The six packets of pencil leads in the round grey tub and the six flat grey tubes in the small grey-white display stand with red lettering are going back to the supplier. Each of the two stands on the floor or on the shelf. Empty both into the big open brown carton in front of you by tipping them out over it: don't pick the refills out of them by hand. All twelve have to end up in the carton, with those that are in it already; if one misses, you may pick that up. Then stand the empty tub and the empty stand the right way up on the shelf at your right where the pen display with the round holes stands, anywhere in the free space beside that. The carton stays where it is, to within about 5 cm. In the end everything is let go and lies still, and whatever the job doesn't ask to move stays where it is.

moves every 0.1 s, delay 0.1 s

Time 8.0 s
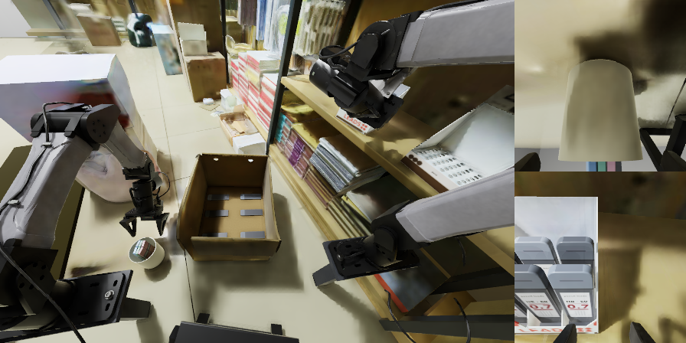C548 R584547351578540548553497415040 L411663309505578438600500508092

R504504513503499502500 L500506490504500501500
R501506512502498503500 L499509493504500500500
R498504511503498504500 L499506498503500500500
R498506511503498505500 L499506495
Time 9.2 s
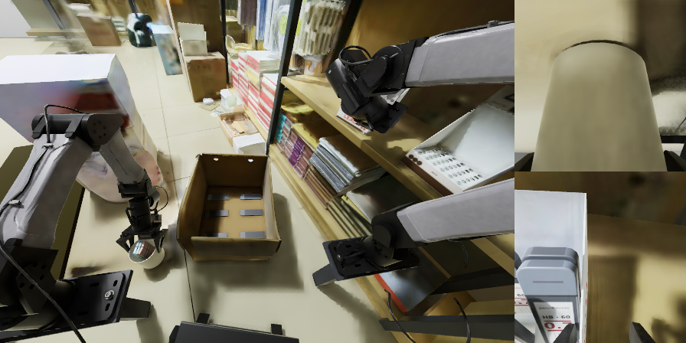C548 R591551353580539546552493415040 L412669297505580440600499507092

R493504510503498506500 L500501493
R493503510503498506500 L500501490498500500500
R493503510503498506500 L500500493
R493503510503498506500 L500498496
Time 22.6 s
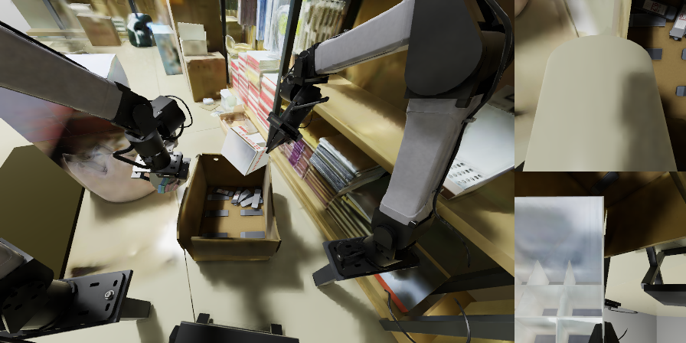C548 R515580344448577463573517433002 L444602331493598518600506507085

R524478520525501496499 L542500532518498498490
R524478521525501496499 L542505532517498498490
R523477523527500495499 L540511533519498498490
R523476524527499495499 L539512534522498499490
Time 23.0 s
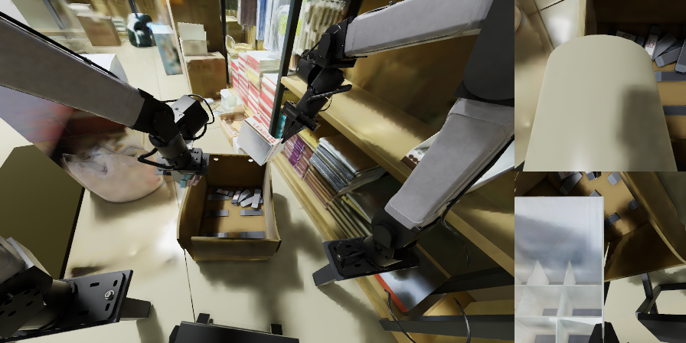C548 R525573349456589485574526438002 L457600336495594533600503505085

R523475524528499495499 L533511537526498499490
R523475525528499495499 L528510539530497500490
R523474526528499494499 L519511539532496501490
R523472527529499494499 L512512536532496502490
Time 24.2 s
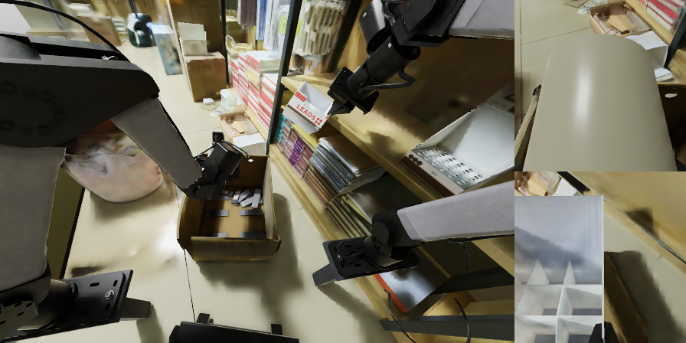C548 R556554359489586550585534460002 L475609359490547588600505508085

R525459533532500488499 L505486517527494500490
R526457534533500488499 L506484517526494499490
R528461535532501486499 L505484514523495498490
R529462535531501485499 L502486510519495498490
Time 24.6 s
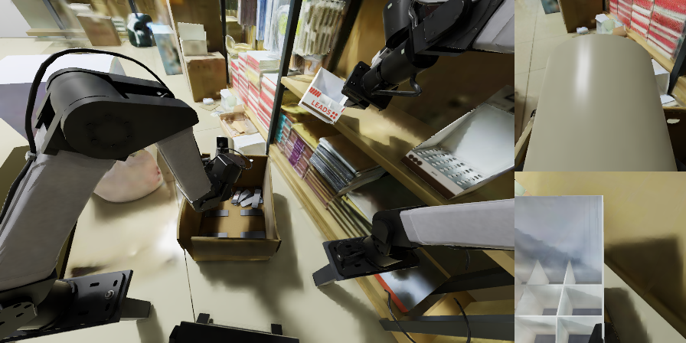C548 R567548363503575567589528465002 L477608363487528595599506512085

R531465535530502483499 L499490505513496498490
R541466538531506481499 L498494503509497498490
R553467540532511478499 L497498501506498499490
R564470540531516475499 L497503500504499500490
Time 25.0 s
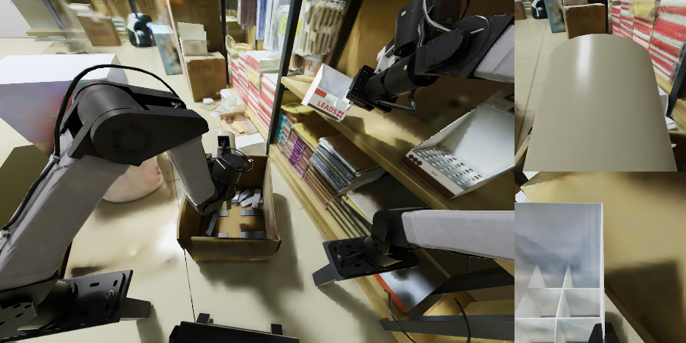C548 R570547366503563578594524476002 L478604365485518597599502515085

R560472534525518478499 L497506499503499500490
R568474530522523476498 L497507499
R564474524518524478497 L497508499
R574476525519527476497 L497508499
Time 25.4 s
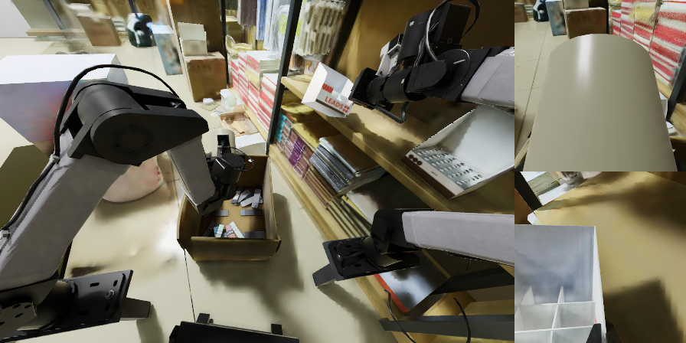C548 R573546371504549587597521484004 L478603365484516597599502516085

R570478520516526478496 L497508499
R575481522513528477496 L497508499
R569481516511527479495 L497509499
R574484518510528478494 L497509499
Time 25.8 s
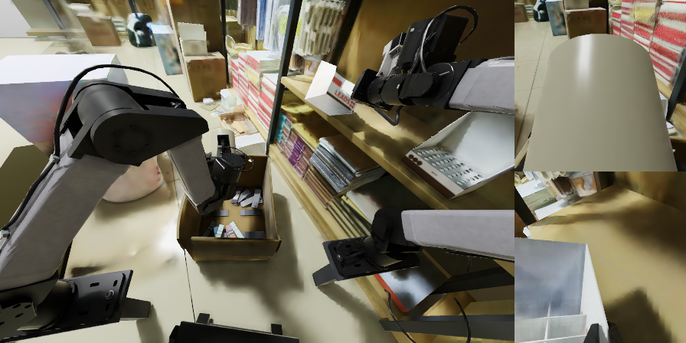C548 R577545376508542590597517483007 L478603365484516597599502516085

R570484513508527480493 L498507499
R572486516507527480493 L498504500
R573487517505527481492 L499504500
R570486515505527481492 L499504500
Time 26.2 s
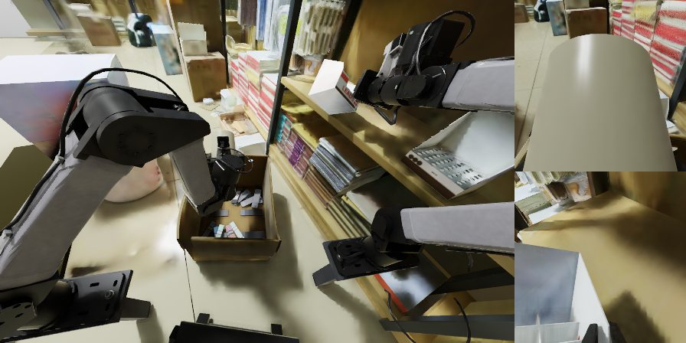C548 R580546379510540591597515483009 L478604365484516597599502516085

R569486512505528481492 L499504500
R570487512504528481492 L499504499
R568488514502527482492 L498504499
R565487513502526482493 L499504499
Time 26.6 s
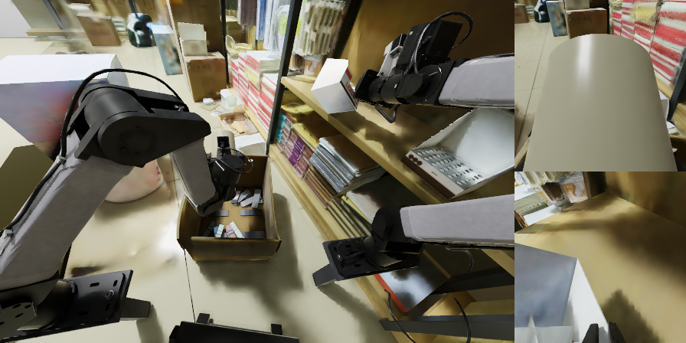C548 R583546381512541590597513481008 L478604365484516597599502516085

R563487512502525484493 L499504500
R553486511502521487495 L499504499
R528481513504510492500 L499504499
R507478520505501497500 L499504499
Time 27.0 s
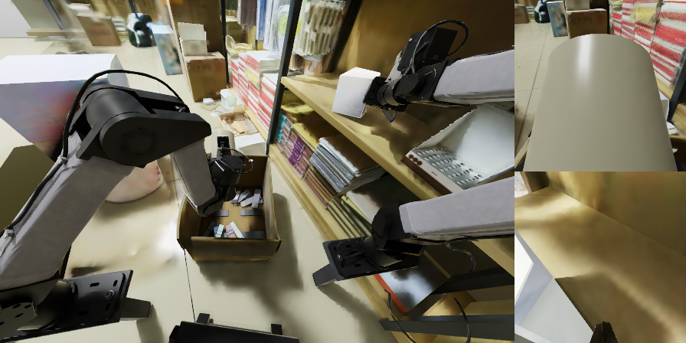C548 R599550382537545581591499459000 L478604365484515597599502516085

R501480522505498500500 L499504499
R499482522505497501500 L499504499
R498484519505497502500 L499504499
R497484516506497502500 L499504499
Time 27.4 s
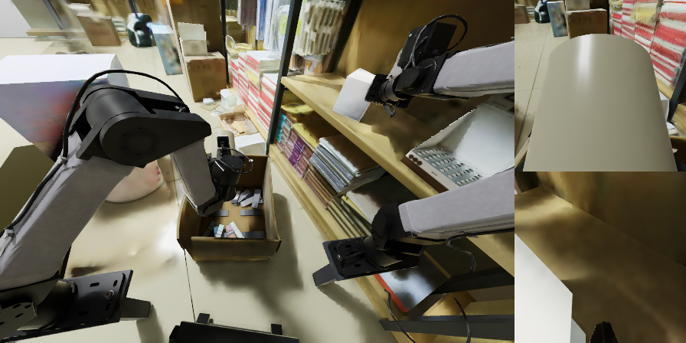C548 R601549384540546580590496457000 L478604365484515597599502516085

R496484516507497501500 L499503499
R496483516508497501500
R496482516508497501500
R496483517508497501500
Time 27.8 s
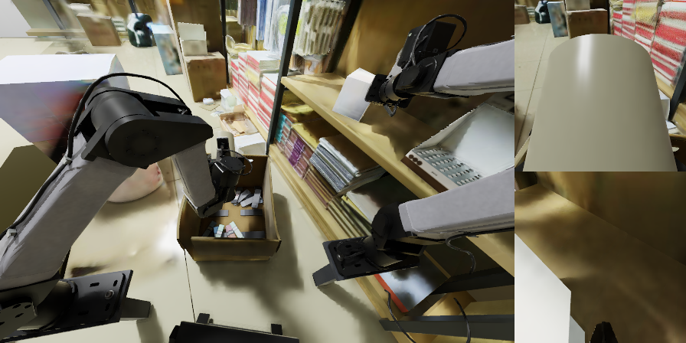C548 R601550383540547579590495457000 L478605365484515598599502516085

R496483517508497501500
R496482517508497501500
R496482517508497501500
R496482517508497501500
R496482517508497501500
R496482517508497501500
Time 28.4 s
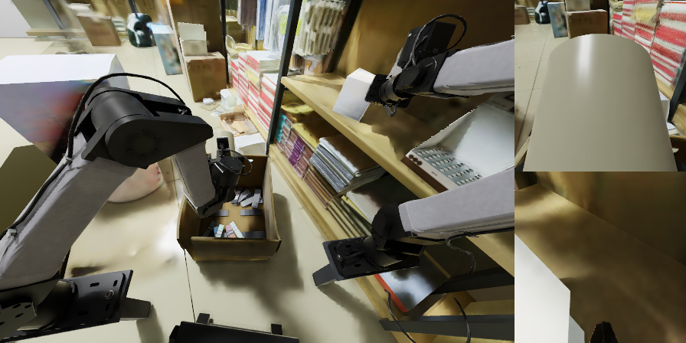C548 R602550384540547579590495457000 L478605365484515598599501516085

R496483515508497501500
R496485512508497501500
R495487509507497501500
R495489508506497501500
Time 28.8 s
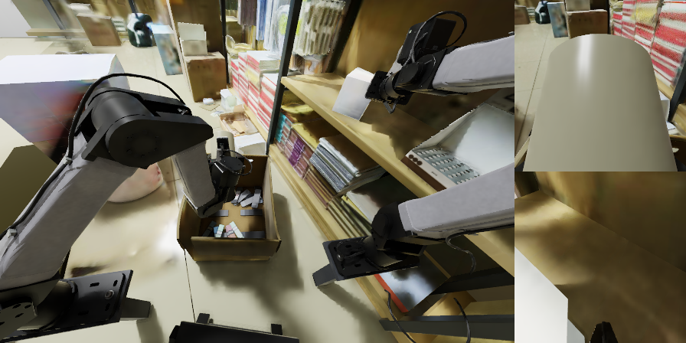C548 R602548386540545580590496457000 L478605365484515598599502516085

R495490507505497502500
R495491507505497502500
R496491507505497501500
R496491506505497501500
R496491506505497501500
R496491506505497501500
R496491507505497501500
R496491506505497501500
R496491506505497501500
R493502496500495502500
R490514486495493503500
R489518482492493503500
R488523477490491504500
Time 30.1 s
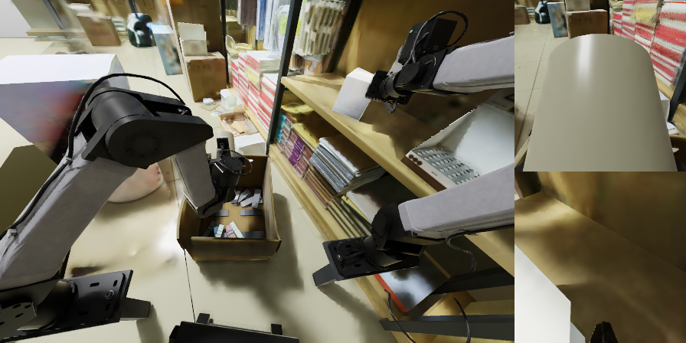C548 R601549385539546580591496458000 L478605365484515598599502516085

R488523476490490504500
R488524473490489505500
R487525471489489506500
R489521473491490506500
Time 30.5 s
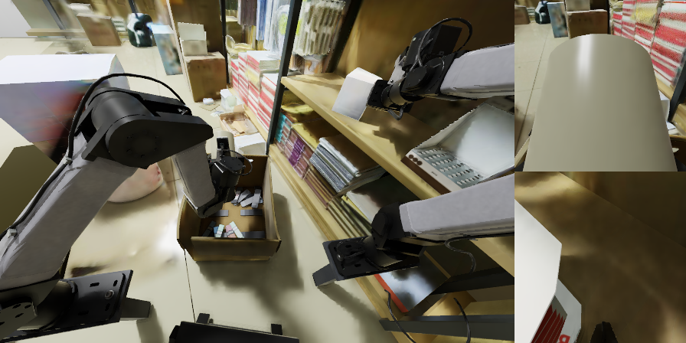C548 R600554379533554578593495464000 L478605365484515598599502516085

R490519475492491505500
R483525481491494504500
R474532488490497503500
R466524499495498503500
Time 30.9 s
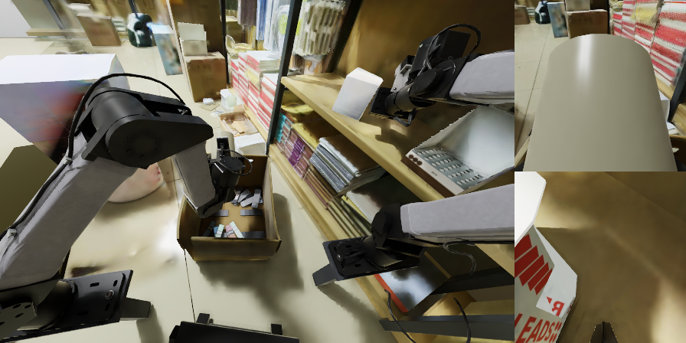C548 R599558374528560575595496468000 L478605365484515598599502516085

R461514509499499502500
R464506512
R467498514502503501500
R468492517503503502500
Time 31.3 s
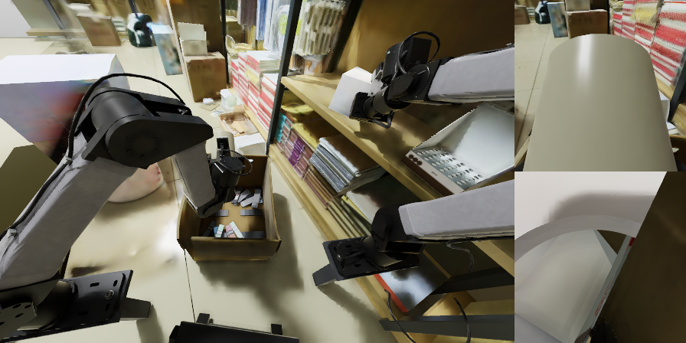C548 R586562376524564573596495473000 L478605365484515598599502516085

R469494517502503502500
R471498518501503502500
R471501519500503501500
R473502522500503501500
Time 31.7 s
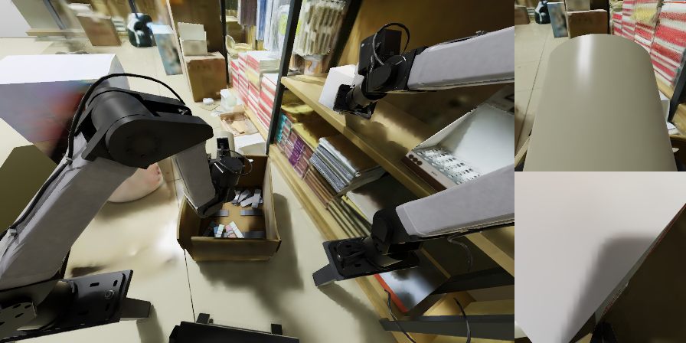C548 R576561382524562575596495473000 L478605365484515598599502516085

R474501524
R478501526
R480500528500502502500
R483501527
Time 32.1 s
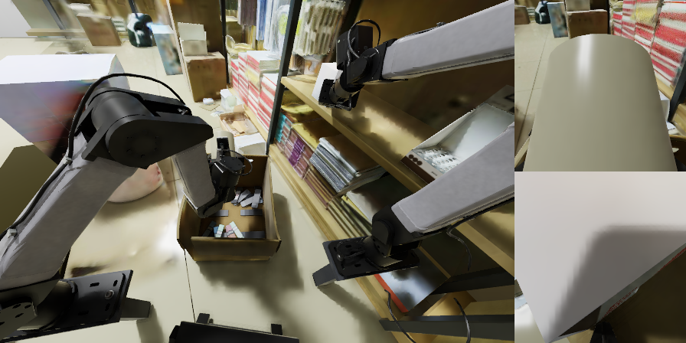C548 R568561392524562574596495473000 L478605365484515598599502516085

R485501526
R488502522
R490503519
R494504515
